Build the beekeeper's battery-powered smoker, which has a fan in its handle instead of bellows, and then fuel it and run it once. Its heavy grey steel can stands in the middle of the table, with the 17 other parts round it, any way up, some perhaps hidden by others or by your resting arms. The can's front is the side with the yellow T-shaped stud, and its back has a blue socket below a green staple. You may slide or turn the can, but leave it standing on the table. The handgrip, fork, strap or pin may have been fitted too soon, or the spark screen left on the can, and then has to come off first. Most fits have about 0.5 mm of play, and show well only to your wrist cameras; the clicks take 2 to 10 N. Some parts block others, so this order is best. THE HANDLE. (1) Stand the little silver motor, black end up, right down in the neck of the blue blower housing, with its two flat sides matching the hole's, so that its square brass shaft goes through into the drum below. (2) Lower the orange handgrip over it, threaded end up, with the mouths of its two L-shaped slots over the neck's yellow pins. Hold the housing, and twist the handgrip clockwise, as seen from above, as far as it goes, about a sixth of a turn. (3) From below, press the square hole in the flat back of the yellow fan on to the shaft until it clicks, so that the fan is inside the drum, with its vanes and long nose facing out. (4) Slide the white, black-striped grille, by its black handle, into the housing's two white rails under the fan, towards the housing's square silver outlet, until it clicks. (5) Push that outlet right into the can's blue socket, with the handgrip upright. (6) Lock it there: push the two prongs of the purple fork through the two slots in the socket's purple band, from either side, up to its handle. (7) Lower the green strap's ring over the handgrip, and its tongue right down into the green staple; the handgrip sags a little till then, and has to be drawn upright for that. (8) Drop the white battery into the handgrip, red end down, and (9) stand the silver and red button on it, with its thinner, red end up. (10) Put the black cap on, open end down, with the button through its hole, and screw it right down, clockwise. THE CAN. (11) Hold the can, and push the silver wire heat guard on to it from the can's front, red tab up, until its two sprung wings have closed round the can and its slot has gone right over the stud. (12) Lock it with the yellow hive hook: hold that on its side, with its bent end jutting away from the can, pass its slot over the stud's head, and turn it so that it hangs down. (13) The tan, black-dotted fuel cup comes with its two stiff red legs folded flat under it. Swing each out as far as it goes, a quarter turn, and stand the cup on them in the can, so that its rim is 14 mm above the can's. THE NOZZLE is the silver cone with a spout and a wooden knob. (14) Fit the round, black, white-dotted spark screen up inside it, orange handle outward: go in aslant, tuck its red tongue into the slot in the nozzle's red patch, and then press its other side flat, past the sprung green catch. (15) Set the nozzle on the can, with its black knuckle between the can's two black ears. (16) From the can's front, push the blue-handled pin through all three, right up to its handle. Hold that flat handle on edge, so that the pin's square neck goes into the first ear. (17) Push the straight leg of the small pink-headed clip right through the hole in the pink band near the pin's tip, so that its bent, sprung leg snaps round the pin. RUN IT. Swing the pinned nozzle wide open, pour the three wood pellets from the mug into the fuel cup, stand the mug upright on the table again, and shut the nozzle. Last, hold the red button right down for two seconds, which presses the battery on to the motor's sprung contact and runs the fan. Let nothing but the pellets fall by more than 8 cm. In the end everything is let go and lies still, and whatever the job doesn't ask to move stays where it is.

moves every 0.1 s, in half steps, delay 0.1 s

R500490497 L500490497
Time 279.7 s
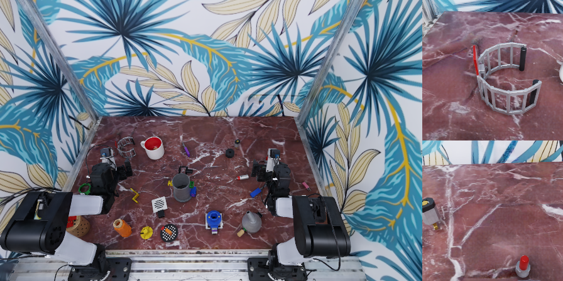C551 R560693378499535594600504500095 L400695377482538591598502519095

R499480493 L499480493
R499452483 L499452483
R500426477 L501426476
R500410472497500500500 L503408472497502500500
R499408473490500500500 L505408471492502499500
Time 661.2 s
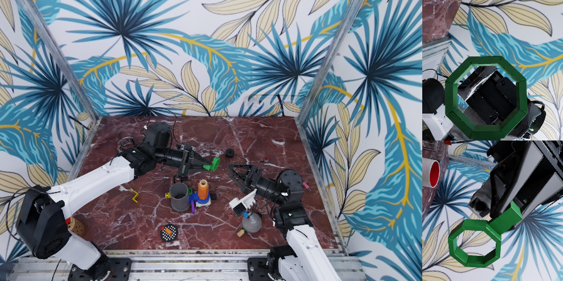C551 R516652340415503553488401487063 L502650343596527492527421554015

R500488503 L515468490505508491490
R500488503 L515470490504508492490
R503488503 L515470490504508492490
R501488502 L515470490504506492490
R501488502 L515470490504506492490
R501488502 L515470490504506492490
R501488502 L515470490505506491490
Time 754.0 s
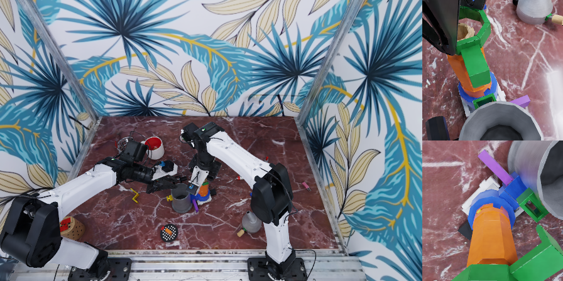C551 R495683348494600497410496543047 L470682342581559499501497400023

R497516503
R496516501
R496516501
R497516503
R497516503
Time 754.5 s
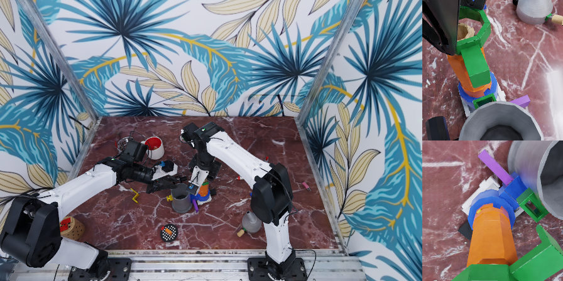C551 R495683348494600497410496543047 L470682342581559499501497400023

R497516503
R497516503
R497516503
R497516503
R497516503
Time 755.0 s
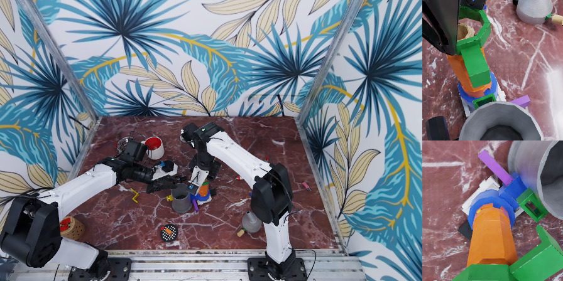C551 R495683348494600497410496543047 L470682342581559499501497400023

R497516503
R497516503
R497516503
R497516503
R497516503
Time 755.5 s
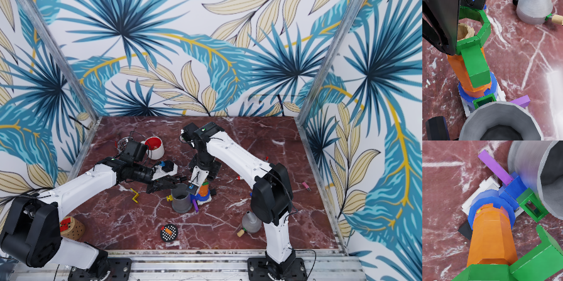C551 R495683348494600497410496543047 L470682342581559499501497400023

R497514503
R497512503
R497512503
R497512503
R497512503
R497512503
R497512503
R497512503
R497512503
R497512503
R497512503
R497512503
R497512503
R497512503
R497512503
R497518503
R496524501
R496524501
R497524503
R498524501
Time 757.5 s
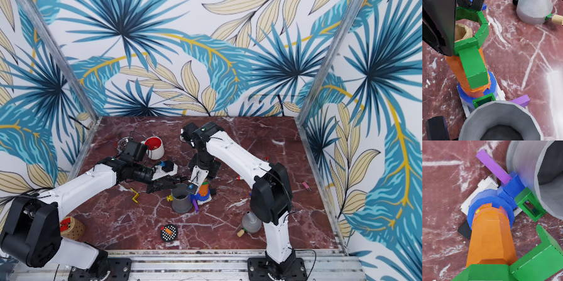C551 R495684348493600497410495543047 L470682342581559499501497400023

R498524501
R497524500
R497524500
R500524500
R498524501
R500524500
R500512503
R495492504
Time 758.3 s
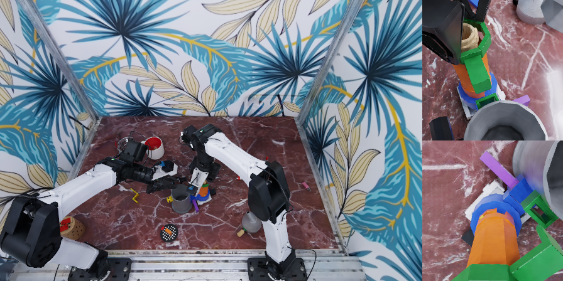C551 R496688348496600493410499543047 L470682342581559499501497400023

R495492504
R495492504
R495492504
R495492504
R495492504
R495492504
R495492504
R495492504
R495492504
R495494504
R495496504
R495496504
R495496504
R495496504
R497496503
R497496503
R497496503
R497496503
R497496503
R497496503
R497496503
R497496503
R497496503
R497496503
R497496503
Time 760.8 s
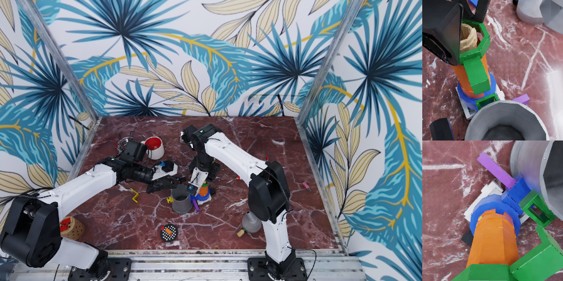C551 R495688348495600494410498543047 L470682342581559499501497400023

R497496503
R497496503
R497496503
R497496503
R497496503
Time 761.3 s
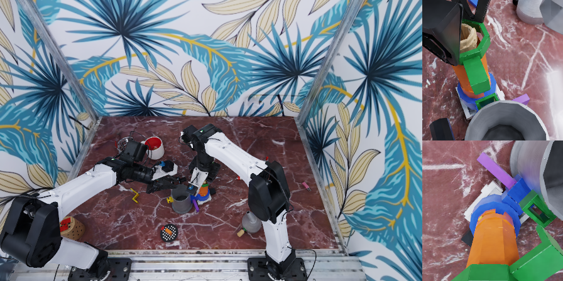C551 R495688348495600494410498543047 L470682342581559499501497400023

R497496503
R497496503
R497496503
R497496503
R497496503
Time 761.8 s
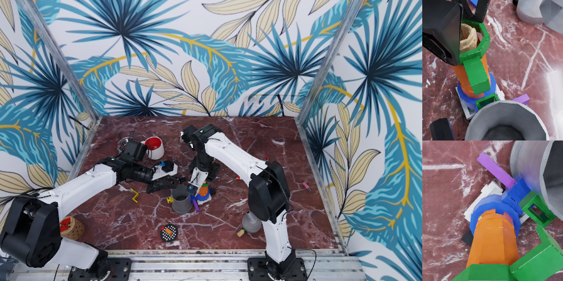C551 R495688348495600494410498543047 L470682342581559499501497400023

R497496503
R497496503
R497496503
R497496503
R497496503
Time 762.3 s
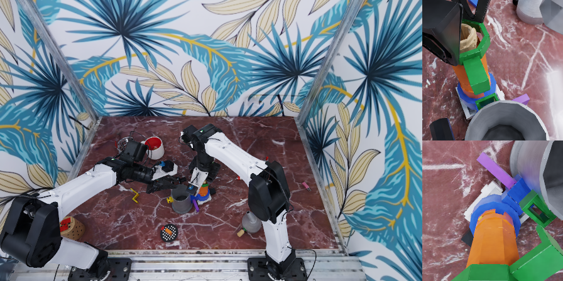C551 R495688348495600494410498543047 L470682342581559499501497400023

R497496503
R497496503
R497496503
R497496503
R497502503
R497508503
R497508503
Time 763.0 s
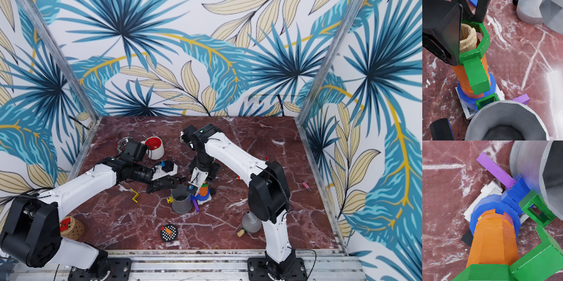C551 R495688348495600494410498543047 L470682342581559499501497400023

R497508500
R497506500
R497506500
R497506500
R497506500
R497506500
R497506500
R497506500
R497506500
R497506500
R497506500
R497506500
R497506500
R497508500
R497508500
R497508500
R499508498
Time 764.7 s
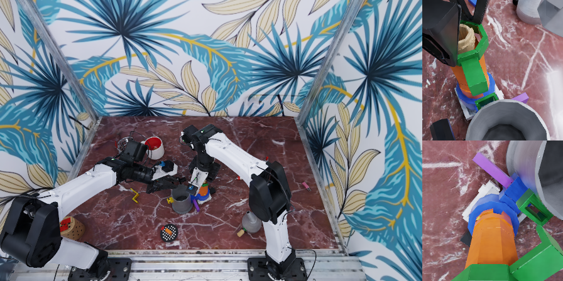C551 R495688348494600495410497543047 L470682342581559499501497400023

R499508498
R497508497
R497508497
R497508497
R499508498
R499508498
R497508497
R497508497
R497508497
R497508497
R497508497
R496508498
R496508498
R496508501500502500490
R497508503500506500490
R500508503500504500490
R501508502500502500490
R503508500500496500490
R504508499500492500490
R503508497500492500490
R502508493
R501508492499504498490
R500508490499510498490
R498508491497510500490
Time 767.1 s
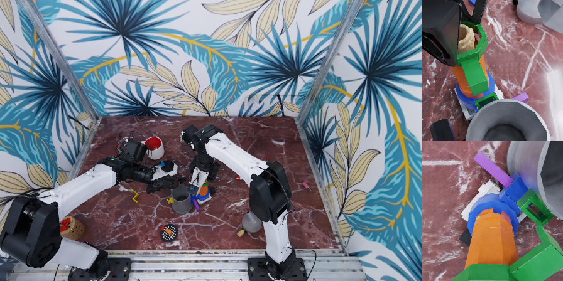C551 R495688349494600495409496541047 L470682342581559499501497400023

R495508491499510498490
R495508494499502498490
R496500501502496499490
R499494506503494500490
R498490507506492501490
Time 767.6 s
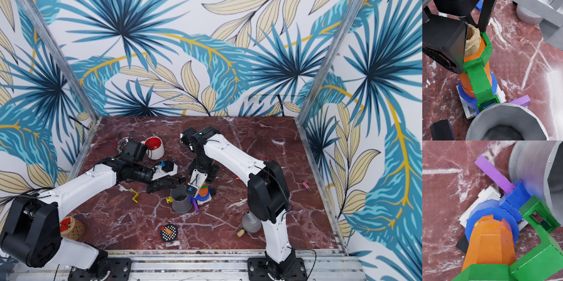C551 R494690348494600492409498542047 L470682342581559499501497400023

R501486507506498501490
R504484505506504501490
R504484505506506501490
R504482505507504502490
R504484505507504502490
R504484505506504501490
R502482506507504502490
R504482505506504501490
R504482505506504501490
R504482505507504502490
R502482506507504502490
R504482505506504501490
R504482505506504501490
R504482505507504502490
R504482505507504502490
R501488504507504499490
R500494503506504498490
R497498503507504497490
R497498503507504497490
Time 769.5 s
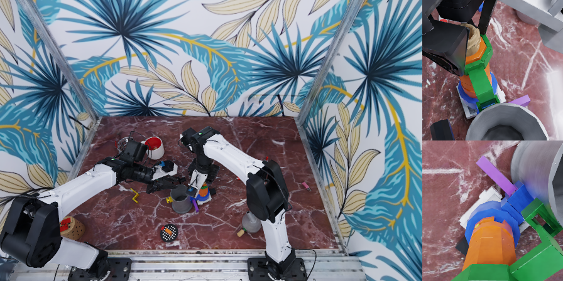C551 R494691347495600492409499541047 L470682342581559499501497400023

R500498503507502497490
R500496503506502498490
R498496501507502499490
R497496503507502499490
R498496501507502499490
R498494501507502499490
R498494501504502499490
